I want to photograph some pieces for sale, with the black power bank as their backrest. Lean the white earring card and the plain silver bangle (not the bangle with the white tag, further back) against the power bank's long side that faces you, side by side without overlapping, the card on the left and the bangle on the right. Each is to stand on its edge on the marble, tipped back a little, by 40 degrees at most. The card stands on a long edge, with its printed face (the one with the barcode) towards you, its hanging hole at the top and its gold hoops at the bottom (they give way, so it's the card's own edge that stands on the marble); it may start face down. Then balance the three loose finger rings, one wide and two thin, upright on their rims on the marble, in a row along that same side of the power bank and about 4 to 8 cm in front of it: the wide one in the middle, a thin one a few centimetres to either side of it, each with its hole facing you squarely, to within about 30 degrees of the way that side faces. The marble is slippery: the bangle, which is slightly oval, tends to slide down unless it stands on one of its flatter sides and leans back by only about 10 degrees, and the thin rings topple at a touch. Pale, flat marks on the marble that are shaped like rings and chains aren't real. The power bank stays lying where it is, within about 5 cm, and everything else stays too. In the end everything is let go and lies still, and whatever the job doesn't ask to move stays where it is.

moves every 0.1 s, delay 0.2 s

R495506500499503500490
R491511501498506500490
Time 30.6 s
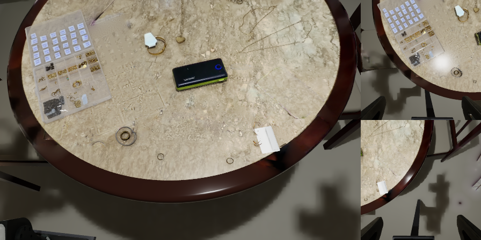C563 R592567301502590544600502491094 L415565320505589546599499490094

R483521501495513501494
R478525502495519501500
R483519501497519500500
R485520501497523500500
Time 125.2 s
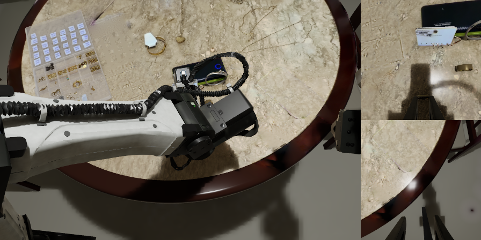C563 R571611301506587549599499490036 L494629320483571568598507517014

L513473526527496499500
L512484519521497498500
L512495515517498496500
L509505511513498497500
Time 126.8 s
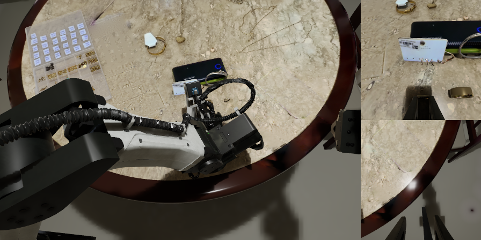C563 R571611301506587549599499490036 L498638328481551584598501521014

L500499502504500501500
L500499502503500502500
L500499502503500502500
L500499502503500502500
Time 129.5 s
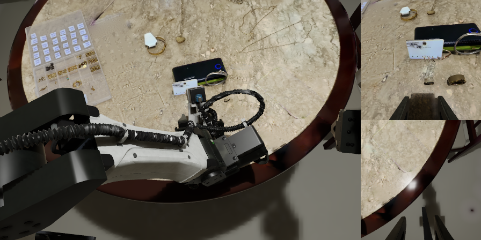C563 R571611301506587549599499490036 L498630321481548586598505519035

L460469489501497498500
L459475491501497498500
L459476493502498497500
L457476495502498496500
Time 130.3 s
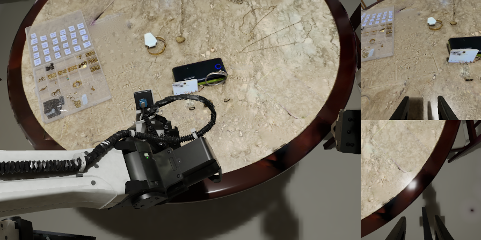C563 R571611301506587549599499490036 L473618311480548585598506520035

L482485502502499495500
L488486503502499494500
L491486504502498494500
L492487504502498494500
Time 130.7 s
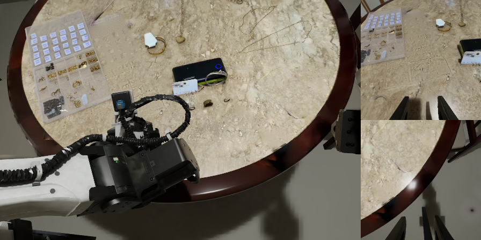C563 R571611301506587549599499490036 L467617310479548585598507520035

L491487504502498494500
L490487503502498494500
L490487503502498494500
L492487503502499494500
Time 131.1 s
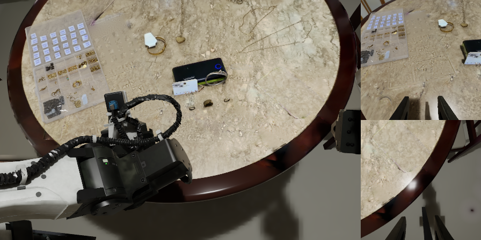C563 R571611301506587549599499490036 L464616309479548585598507520035

L494488504502499495500
L497489505502499495500
L499489505502498494500
L499489505502498494500
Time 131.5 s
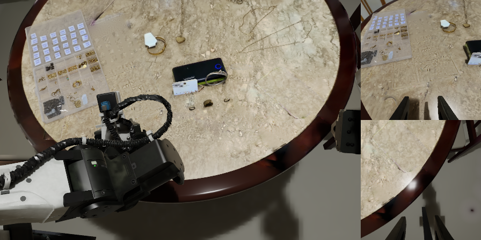C563 R571611301506587549599499490036 L462615309480548585598507519035

L499489505502498494500
L500490504502498494500
L502494503501499496500
L502497502
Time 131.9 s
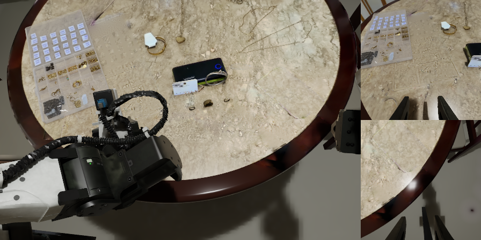C563 R571611301506587549599499490036 L461613310480548586598504521035

L502498501
L502498501
L502498501
L502498501
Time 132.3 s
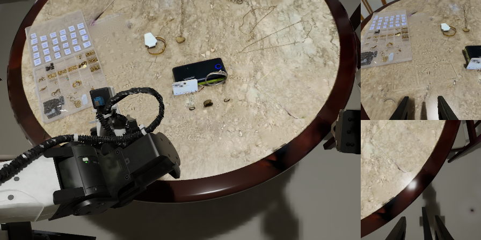C563 R571611301506587549599499490036 L462613310480548585598503521035

L502497501
L502498501
L502498501
hold
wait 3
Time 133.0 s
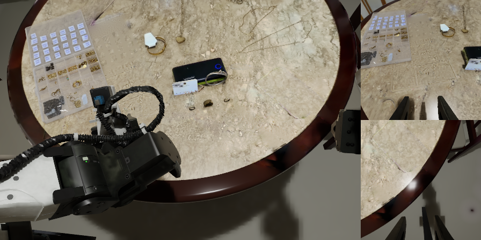C563 R571611301506587549599499490036 L462613310481548586598502521035

hold
hold
hold
hold
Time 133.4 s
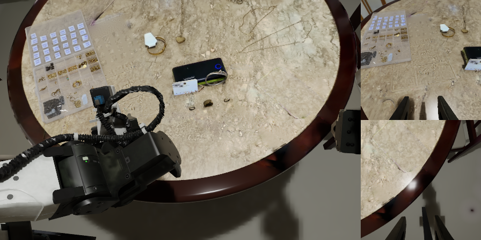C563 R571611301506587549599499490036 L462613310481548586598502521035

hold
hold
hold
hold
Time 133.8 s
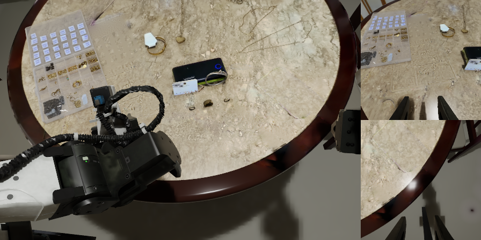C563 R571611301506587549599499490036 L462613310481548586598502521035

hold
hold
hold
hold
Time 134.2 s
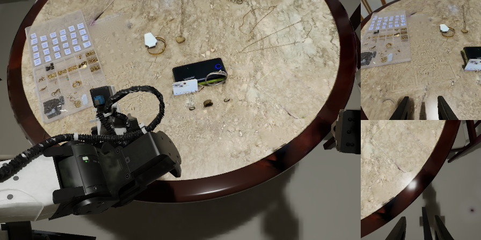C563 R571611301506587549599499490036 L462613310481548586598502521035

done
